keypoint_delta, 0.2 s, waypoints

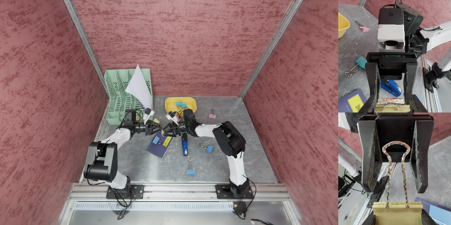R -23 742 416, -93 8 -35, -24 58 78, 49. L -47 705 433, 97 19 13, 22 -60 -77, 42. Camera 886, 1 79 61, 100 -1 0

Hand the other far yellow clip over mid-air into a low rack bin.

R500500500497508511503492490 L500499499501501500497504507
